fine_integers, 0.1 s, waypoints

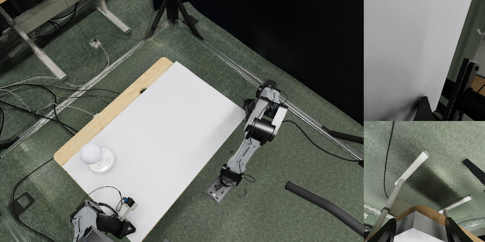R 126 -560 -3, 17 8 -98, -70 71 -6, 64. L 163 193 12, -60 -27 -75, -70 -27 66, 0. Camera 56 8 1042, 26 -28 -92, -74 -67 0
12632,-56000,-288,-11216,27309,144,6444,16284,19258,1208,20551,-13954,-4926,0

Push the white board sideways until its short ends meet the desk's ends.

13263,-53113,-1325,-11408,26639,1514,6388,14839,20466,403,20567,-14211,-5892,0
